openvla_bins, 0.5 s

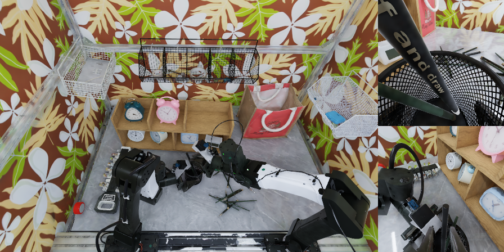R 20 134 790, -81 -5 58, 45 -68 58, 20. L 22 215 895, 92 -13 37, 35 72 -61, 83. Camera 872, 1 -64 -77

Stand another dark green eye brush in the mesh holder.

140 129 119 128 131 115 54 128 128 128 128 128 128 211
